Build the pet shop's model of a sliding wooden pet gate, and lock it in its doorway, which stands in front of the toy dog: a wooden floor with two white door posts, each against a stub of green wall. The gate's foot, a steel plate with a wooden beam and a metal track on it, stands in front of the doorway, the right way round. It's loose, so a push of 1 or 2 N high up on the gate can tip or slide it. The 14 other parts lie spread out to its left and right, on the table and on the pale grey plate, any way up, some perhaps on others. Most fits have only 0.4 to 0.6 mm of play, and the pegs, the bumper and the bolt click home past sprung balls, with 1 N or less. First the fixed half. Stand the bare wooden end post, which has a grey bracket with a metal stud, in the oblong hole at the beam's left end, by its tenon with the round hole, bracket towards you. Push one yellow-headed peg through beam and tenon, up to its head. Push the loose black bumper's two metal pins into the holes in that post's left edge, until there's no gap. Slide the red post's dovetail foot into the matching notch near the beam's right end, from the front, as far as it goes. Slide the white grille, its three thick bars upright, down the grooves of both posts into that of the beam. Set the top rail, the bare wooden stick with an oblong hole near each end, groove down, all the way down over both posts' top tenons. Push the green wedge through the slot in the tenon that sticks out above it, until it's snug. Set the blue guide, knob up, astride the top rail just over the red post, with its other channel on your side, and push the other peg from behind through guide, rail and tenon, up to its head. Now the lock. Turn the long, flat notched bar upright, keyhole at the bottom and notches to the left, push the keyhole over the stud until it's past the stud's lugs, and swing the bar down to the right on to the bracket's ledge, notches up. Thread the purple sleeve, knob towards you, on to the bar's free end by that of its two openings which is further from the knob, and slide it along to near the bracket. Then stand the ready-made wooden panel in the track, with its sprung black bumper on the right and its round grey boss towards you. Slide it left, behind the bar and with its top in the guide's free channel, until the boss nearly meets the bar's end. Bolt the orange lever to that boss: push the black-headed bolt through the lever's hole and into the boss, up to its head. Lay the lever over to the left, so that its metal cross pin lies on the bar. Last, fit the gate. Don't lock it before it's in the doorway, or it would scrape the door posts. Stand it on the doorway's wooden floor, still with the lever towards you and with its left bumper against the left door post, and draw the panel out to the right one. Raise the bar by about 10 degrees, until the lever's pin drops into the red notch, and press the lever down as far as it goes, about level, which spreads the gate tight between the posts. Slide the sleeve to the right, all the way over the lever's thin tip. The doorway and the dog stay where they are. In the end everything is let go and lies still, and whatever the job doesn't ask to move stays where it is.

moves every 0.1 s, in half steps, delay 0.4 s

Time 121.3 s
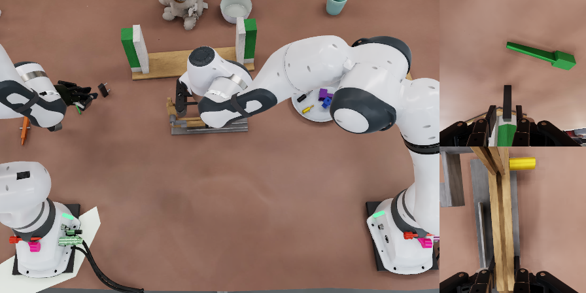C566 R491805410501600499498501600024e575673362 L392795433547571553425500566030e367644352

L510514512
L508514511
L506514510
L507514508
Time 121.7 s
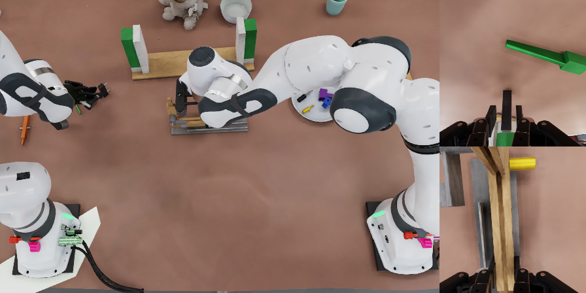C566 R491805410501600499498501600024e575673362 L394798435547571552425501566030e367646358

L506510510
L504506506
L501504503
hold
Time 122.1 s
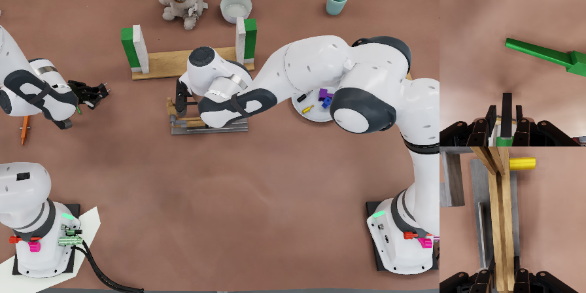C566 R491805410501600499498501600024e575673362 L395801437547571552425501566030e367648361

hold
L500502500500500500470
L500502500500500500470
L500502500500500500472
